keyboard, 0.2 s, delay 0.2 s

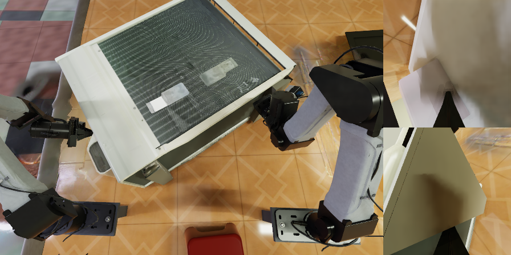R 262 634 354, 4 56 83, 67 60 -44, 0. L -381 690 241, 86 50 10, 20 -51 83, 0. Camera 887, -1 93 36, 100 1 0

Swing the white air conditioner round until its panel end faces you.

R> d2 r2 w2 q1 L> a2 w1
